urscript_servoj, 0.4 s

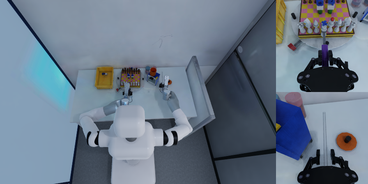R joints 29 38 -36 -82 62 28 -29, 617 -304 49, 82 -5 -58, -6 -100 0, 26. L joints -46 28 71 -111 -86 20 77, 491 50 120, 81 -4 -59, -5 -100 0, 16. Camera -175 -29 1339, 47 -1 -88, 0 -100 1
servoj([0.5027, 0.6656, -0.6338, -1.4316, 1.0779, 0.4907, -0.5007]) # right
rq_move(161) # right
servoj([-0.8003, 0.4950, 1.2367, -1.9363, -1.5011, 0.3427, 1.3462]) # left
rq_move(198) # left

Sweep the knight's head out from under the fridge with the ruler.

rq_move(160) # right
servoj([-0.7451, 0.6049, 1.2061, -2.0211, -1.4723, 0.3718, 1.2619]) # left
rq_move(253) # left
